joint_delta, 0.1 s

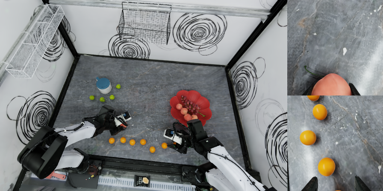R joints 25 57 22 -30 -32 -44, 147 -142 67, 11 63 -77, 97 -23 -5, 48. L joints -24 80 23 -2 21 30, 226 136 18, 28 -51 -81, -87 -50 1, 45. Camera -38 4 896, 48 3 -88, 9 -100 2

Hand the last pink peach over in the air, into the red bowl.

R435497523515389764506 L500501503496495501477
